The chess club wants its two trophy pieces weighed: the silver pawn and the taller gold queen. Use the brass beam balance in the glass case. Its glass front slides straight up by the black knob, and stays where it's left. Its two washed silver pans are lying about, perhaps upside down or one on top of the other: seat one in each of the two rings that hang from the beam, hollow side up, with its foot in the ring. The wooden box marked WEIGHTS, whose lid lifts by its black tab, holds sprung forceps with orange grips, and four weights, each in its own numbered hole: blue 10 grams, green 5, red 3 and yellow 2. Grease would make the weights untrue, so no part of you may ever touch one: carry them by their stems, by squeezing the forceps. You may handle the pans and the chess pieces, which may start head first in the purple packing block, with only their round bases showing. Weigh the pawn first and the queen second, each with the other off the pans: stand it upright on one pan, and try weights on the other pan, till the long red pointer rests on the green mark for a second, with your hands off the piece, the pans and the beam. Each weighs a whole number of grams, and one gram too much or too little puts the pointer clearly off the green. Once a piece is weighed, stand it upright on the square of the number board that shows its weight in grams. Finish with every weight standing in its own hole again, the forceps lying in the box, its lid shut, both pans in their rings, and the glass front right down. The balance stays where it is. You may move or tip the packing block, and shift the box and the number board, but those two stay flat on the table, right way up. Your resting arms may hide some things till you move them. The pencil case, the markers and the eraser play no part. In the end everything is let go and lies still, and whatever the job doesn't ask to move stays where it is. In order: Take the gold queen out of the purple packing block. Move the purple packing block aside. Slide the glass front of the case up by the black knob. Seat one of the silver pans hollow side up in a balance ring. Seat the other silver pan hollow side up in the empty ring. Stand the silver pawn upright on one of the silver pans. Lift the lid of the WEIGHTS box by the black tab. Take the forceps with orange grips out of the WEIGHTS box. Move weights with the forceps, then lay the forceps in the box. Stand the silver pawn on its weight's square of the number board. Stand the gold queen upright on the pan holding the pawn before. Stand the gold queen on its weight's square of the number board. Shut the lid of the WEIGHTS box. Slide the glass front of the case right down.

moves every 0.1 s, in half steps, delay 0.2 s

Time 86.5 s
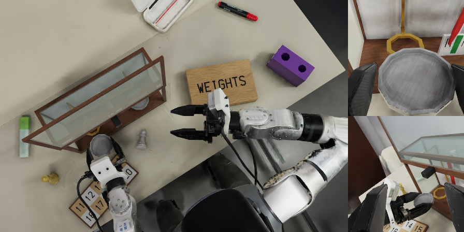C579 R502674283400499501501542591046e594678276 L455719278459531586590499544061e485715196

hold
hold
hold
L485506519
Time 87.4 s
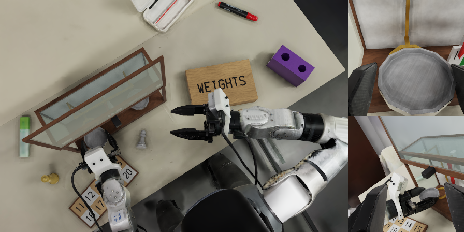C579 R502674283400500501501542591046e594678276 L450720285458531585590500544061e482715203

L484510528
L486506529
L489506521
L494508513
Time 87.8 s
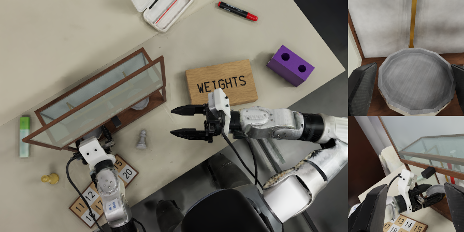C579 R502674283400500501501542591046e594678276 L446722290458533585590500544061e480714208

L497510508
L500510507
L501512506
L501514506
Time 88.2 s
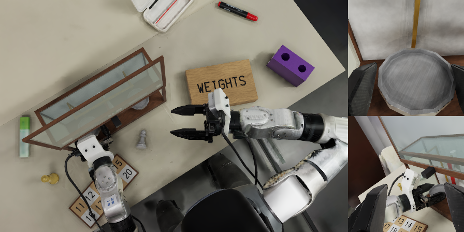C579 R502674283400500501501542591046e594678276 L445723291458532585590500544061e479714209

L502514504
L502510504500502500514
L502504504500502500509
L501502503500500500505
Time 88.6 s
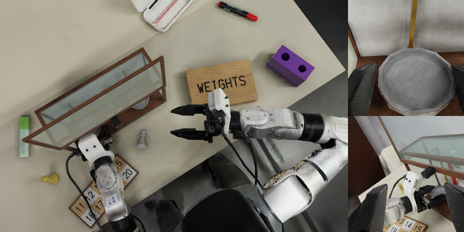C579 R502674283400500501501542591046e594678276 L445726291458532585590500544064e480714209

hold
hold
hold
hold
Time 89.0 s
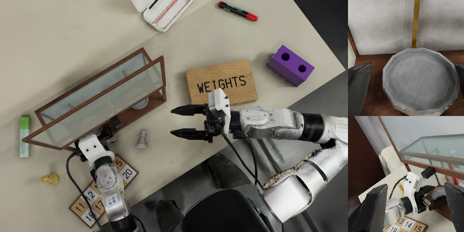C579 R502674283400500501501542591046e594678276 L446726291459532585590500544070e480714209

L502498504
L501498503
hold
hold
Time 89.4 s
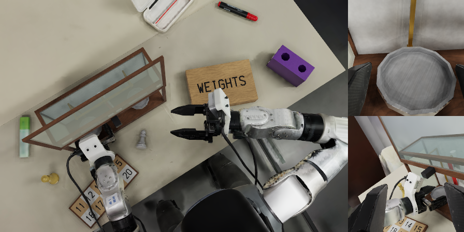C579 R502674283400500501501542591046e594678276 L446726292459532585590500544070e481714208

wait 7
L515496476
L530492453
L542486439
L542480439
L550484449501512498494
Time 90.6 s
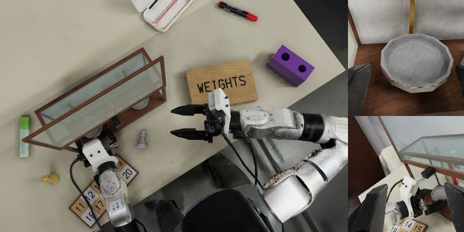C579 R502674283400500501501542591046e594678276 L449726285458533584590501544070e483715203

L553488458499520497494
L559494471497532498488
L565500477495538497488
L567504481495540497488
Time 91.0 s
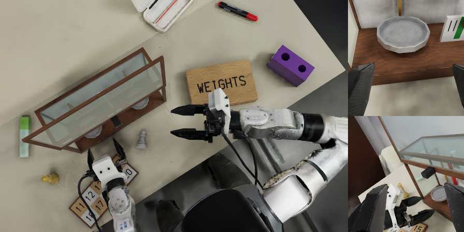C579 R502674283400500501501542591046e594678276 L456725277464534587592501538063e485714194

L570504483494542494491
L548502488496528495495
L544502488496524495500
L542504487496524495500
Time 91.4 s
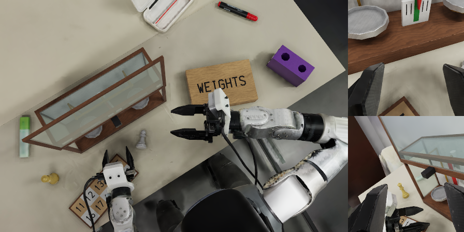C579 R502674283400500501501542591046e594678276 L467725274487538592599502514047e483710187

L543506485495526497500
L530504491497516498500
L527502491498512496500
L525504490497512498500
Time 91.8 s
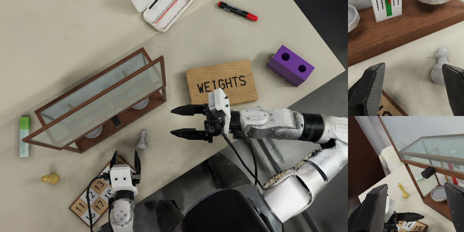C579 R502674283400500501501542591046e594678276 L473725273498539592600501501047e481708185

L524506489497514498500
L521504490497512498500
L519504489497512498500
L519506489495510497500
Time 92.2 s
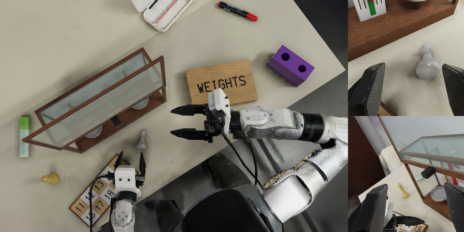C579 R502674283400500501501542591046e594678276 L476725272504540592600501495047e480707185

L520506491497510498500
L514504493498506496500
L509504494
L503504495
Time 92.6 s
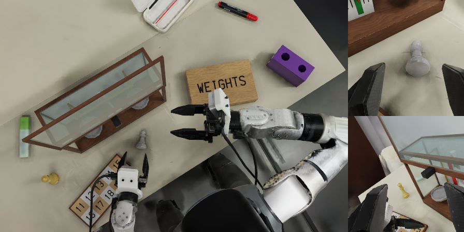C579 R502674283400500501501542591046e594678276 L479726271510541591599500489047e479706184

L502504494
L502504494
L502502494
hold
hold
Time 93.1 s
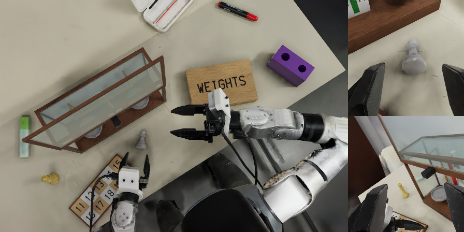C579 R502674283400500501501542591046e594678276 L480726270511542590599499488047e479706184

hold
hold
hold
L501514513
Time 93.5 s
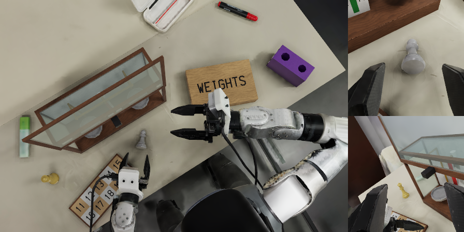C579 R502674283400500501501542591046e594678276 L480726270511541590599499488047e480707184

L503524525
L504532531
L504532524
L503528518
L502522516499498502500
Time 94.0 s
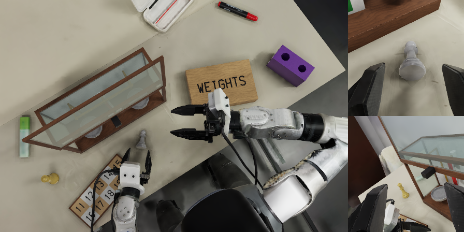C579 R502674283400500501501542591046e594678276 L481729274512541590599498487047e480708187

L503518514
L502510508
L502510508
L501512510
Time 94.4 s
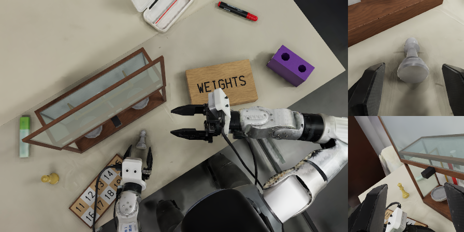C579 R502674283400500501501542591046e594678276 L481733276512542590599498488047e480710190

L501514513
L502512508
L501506506502500501494
L501502503502500501494
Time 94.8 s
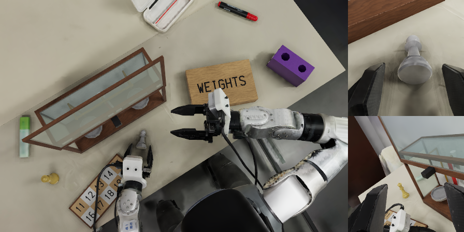C579 R502674283400500501501542591046e594678276 L481734277511542590599498489047e481711191

L501500503502500501488
L501500503502500501488
L502502501501500503488
L502502501499500502488
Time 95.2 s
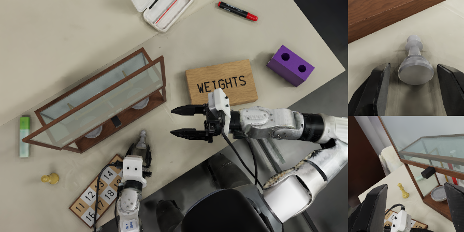C579 R502674283400500501501542591046e594678276 L481735278511542590599498489033e481711191

L502500501500500500488
L502500501500500500488
L502500501500502500494
L500500500500502500494
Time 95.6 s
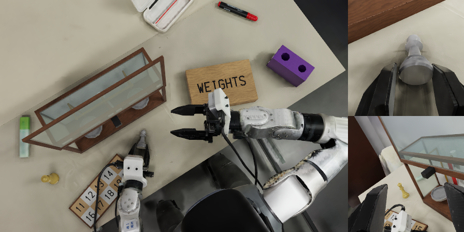C579 R502674283400500501501542591046e594678276 L481735278511542590599499489028e481711191

L500500500500500500494
L497500501500500500504
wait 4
L498472499
L500446500
L505426503513502499500
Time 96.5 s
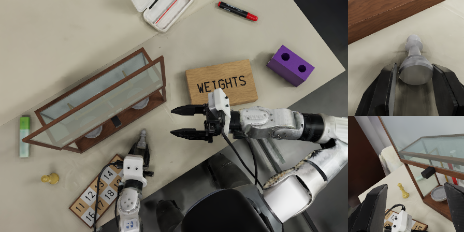C579 R502674283400500501501542591046e594678276 L481735278511542590599499489028e480711191

L507428504525504497500
L505434503537506498500
L504432505546508499500
L501430506549506501500
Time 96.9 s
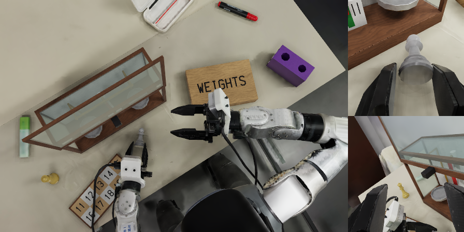C579 R502674283400500501501542591046e594678276 L481724278512533594599500487028e480710190

L499432502548506503500
Re498514499 L499426497548508503500
Re498514499 L496426495548510503500
L494422491548510500500
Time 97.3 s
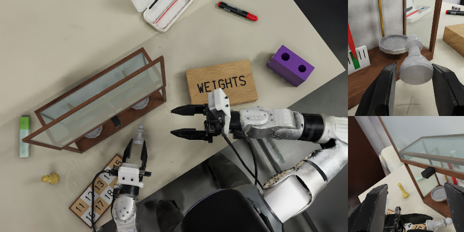C579 R502674283400500501501542591046e594678276 L481712279516505599599503484028e483711189

L490420489548510500500
L488416492550510496500
L484418495548510495500
L482424498547508490500
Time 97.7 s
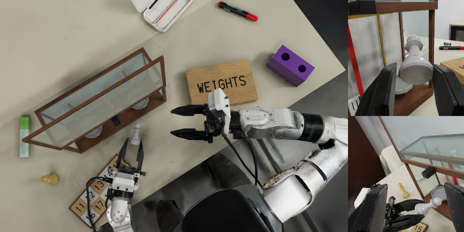C579 R502674283400500501501542591046e594679276 L480701278522482596598509480028e484712190

L480428501546508487500
L480432506546508484500
L477436506544508483500
R472512499493502507500 L483460504526504488500
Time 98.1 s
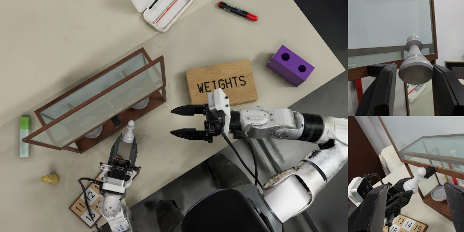C579 R502674283400500501501542591046e593681276 L477686279526452584597511477028e484715199

R449522498485504512500e447578520 L491482499512502493500
R437532498481504514500 L499496497
R456536498486502503500
R464528489489502498500
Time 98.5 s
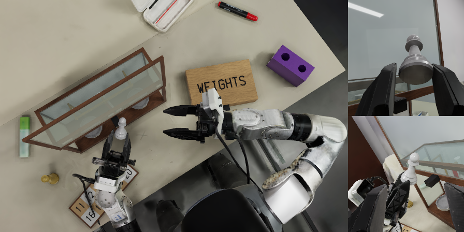C579 R496675283400491503499549587046e587688278 L475681279524442578597508477028e484716204

R469514482492500497500
R469506478490498501500
R474506481491498499500
R479506481493498500500
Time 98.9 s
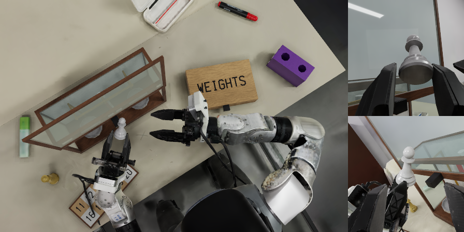C579 R490678282401492505500554584046e581695278 L475681279524441577597508477028e484716204

R482504484496498500500
R484502485496498500500
R484500485496498500500
R482500484494498501500
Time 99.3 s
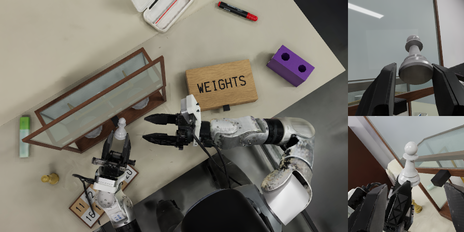C579 R487680281400492506501558582046e577698279 L475681279524441577597508476028e484716204

R485500486
R493498488
R498496492
R498494492
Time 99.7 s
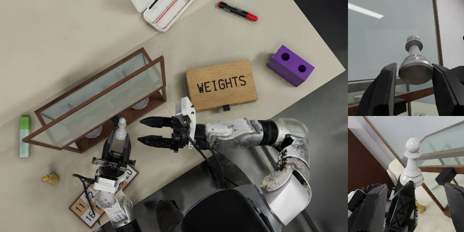C579 R485680280400493507501560580046e574699279 L475681279524441577597508476028e484716204

R498494492
R498494492
R498494492
R500496493
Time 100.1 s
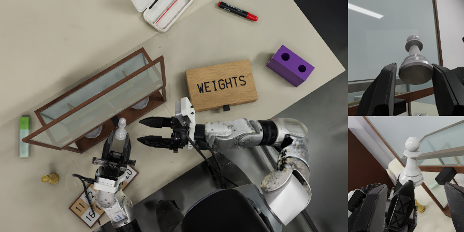C579 R484680279400493507501560580046e574699279 L475681279524441577597508476028e484716204

R500496496
hold
hold
hold
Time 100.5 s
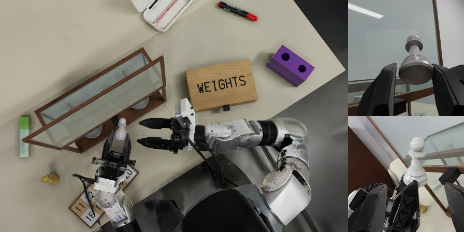C579 R484680279400492506500560580046e573699279 L475681279524441577597508476028e484716204

R482496505
R467494510498498499500
R469500511
R474510512496500495500
R476508508
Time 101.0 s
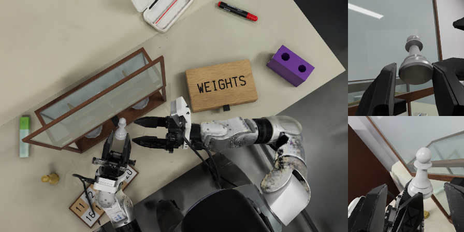C579 R481678279401490505498559581046e570699281 L475681279524441577597508476028e484716204

R476504508
R481504507498500496500
R482504505
R482504503
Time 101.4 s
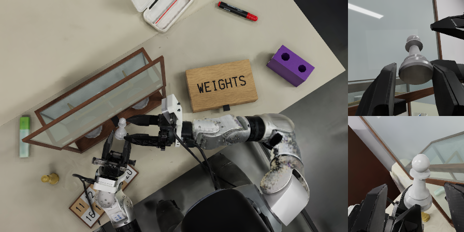C579 R477678280400491505499560580046e565699282 L475681279524441577597508476028e484716204

R482506503
R483506504
R489504502499500497494
R493504503501500498494
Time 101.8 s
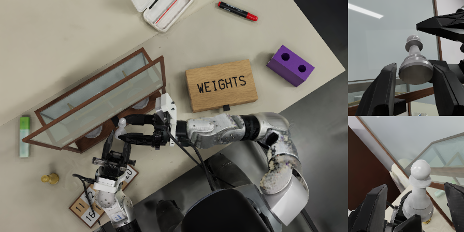C579 R474678280400492505499561579046e563699283 L475681279524441577597508476028e484716204

R496504502501500498488
R499502502501500498488
R499500502501500498488
R500500500501500498488
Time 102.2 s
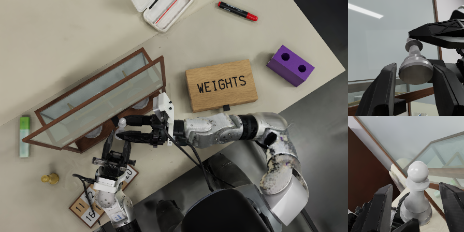C579 R473678281400492505499561579032e562699283 L475681279524441577597508476028e484716204

R499500502500500500488
R499500502500500500488
R500500500500500500489
R500500500500500500490
